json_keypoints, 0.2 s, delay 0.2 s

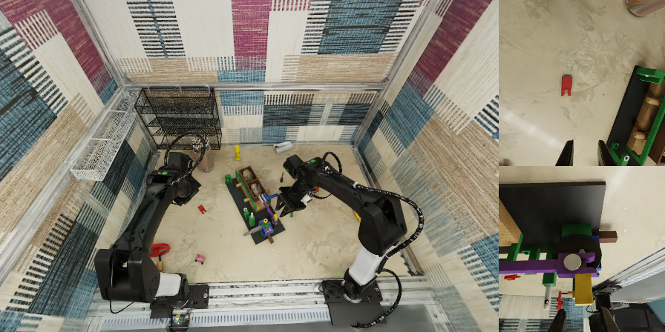R 254 -67 145, -23 47 -85, -91 -41 3, 28. L 323 274 188, 39 -4 -92, 64 -70 30, 20. Camera -111 61 889, 62 -2 -78, -3 -100 0
{"right": {"points": [282.2, -123.2, 247.6, 276.3, -57.2, 144.7, 232.3, -76.8, 145.9]}, "left": {"points": [276.4, 278.9, 298.3, 336.0, 259.6, 194.0, 310.1, 287.9, 181.7]}}

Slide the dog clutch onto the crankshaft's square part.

{"right": {"points": [282.1, -124.6, 250.8, 277.9, -58.3, 148.0, 233.1, -78.1, 148.7]}, "left": {"points": [276.3, 278.9, 298.2, 336.0, 259.6, 194.0, 309.9, 288.0, 181.6]}}
